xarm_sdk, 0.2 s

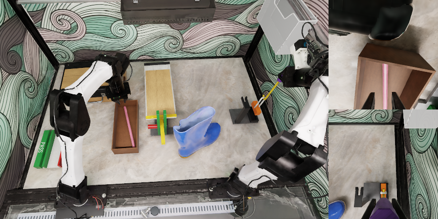R 327 -479 313, 69 2 -72, 1 -100 -1, 20. L 395 154 100, -1 0 -100, 22 -97 -1, 21. Camera -124 -23 853, 52 -2 -85, -5 -100 -1
right.set_servo_cartesian([327.2, -479.1, 313.2, -179.2, -43.8, 0.2])
right.set_gripper_position(180)
left.set_servo_cartesian([394.7, 154.0, 99.7, -179.7, 0.4, 12.9])
left.set_gripper_position(195)

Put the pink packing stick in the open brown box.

right.set_servo_cartesian([327.1, -479.1, 312.9, -179.2, -43.9, 0.2])
right.set_gripper_position(0)
left.set_servo_cartesian([393.0, 154.8, 101.0, -179.4, 0.7, 13.3])
left.set_gripper_position(191)
